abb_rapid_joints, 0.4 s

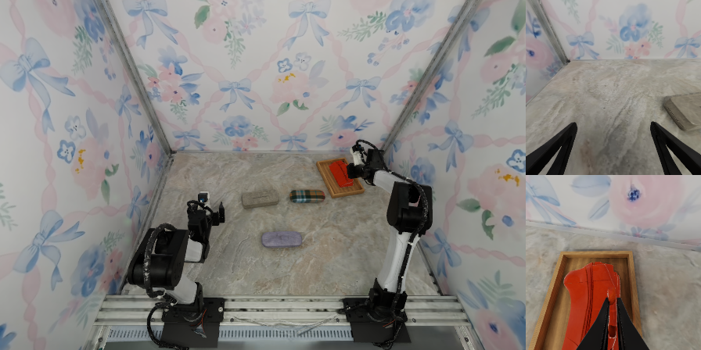R joints -8 128 91 -6 -16 -13, 590 -346 59, 74 16 -65, 20 -98 -1, 9. L joints -3 90 14 58 -5 1, 367 298 71, 95 3 -31, 2 -100 -2, 93. Camera -126 88 875, 63 -1 -77, 0 -100 2
T_ROB_R: MoveAbsJ [-8.3,127.7,91.4,-5.9,-15.6,-13.3], vmax, fine, tool0;
T_ROB_R: g_MoveTo 9.1;
T_ROB_L: MoveAbsJ [-2.6,89.7,13.7,58.0,-5.1,1.4], vmax, fine, tool0;
T_ROB_L: g_MoveTo 92.6;

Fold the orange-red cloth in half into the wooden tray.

T_ROB_R: MoveAbsJ [-8.4,128.3,91.9,-6.1,-15.6,-13.7], vmax, fine, tool0;
T_ROB_R: g_MoveTo 7.2;
